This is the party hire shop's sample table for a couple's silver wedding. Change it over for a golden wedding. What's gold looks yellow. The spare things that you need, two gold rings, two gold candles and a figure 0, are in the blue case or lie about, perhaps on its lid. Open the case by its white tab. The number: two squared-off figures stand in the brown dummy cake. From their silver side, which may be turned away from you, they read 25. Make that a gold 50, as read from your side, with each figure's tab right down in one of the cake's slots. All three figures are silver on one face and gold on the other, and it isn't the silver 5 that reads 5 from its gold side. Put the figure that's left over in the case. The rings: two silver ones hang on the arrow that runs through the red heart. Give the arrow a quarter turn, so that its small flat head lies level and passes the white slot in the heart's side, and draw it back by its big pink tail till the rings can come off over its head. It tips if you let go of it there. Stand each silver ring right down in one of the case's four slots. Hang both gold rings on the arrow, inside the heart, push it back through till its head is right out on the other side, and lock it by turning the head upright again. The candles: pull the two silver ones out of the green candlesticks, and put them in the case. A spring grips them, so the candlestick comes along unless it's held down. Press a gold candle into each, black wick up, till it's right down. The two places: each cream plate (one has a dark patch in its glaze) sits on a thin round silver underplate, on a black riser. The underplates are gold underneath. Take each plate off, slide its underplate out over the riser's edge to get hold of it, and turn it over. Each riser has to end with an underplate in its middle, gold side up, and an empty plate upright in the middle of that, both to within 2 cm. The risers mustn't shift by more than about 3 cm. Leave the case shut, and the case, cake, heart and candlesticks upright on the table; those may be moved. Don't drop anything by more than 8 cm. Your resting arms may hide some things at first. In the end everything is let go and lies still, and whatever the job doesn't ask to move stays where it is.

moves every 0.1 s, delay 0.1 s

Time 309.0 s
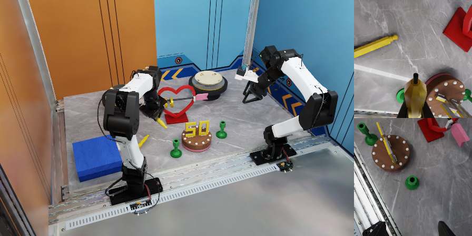C537 R569677513444581514522499598060 L480694506510594532575472560015

R501504500 L548456523534503514490
R500503500 L550453530536503513490
R500503501 L553451535537503511490
R500503501 L556457537537503511490
R500503501 L558461536537504510490
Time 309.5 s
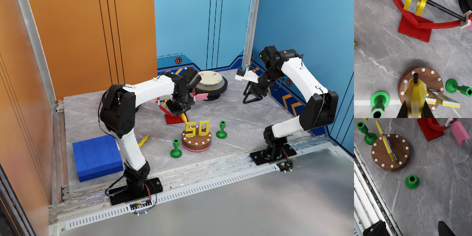C537 R569677513444582514523499597060 L508686509502579561590472533015

R500503501 L560464536537505509490
R500503501 L563464535538506509490
R500503501 L560467533536507508490
R500503501 L557469531535507507490
R500503501 L549470528531505504490
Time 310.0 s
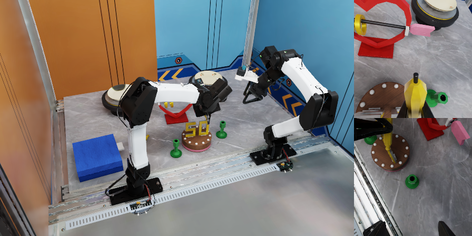C537 R570677513444582514523499597060 L531686515503558582597479511015

R500502501 L544473524528504503490
L536476520524503502490
L531477516522502501490
L525478513519501500490
L521481511517501500490
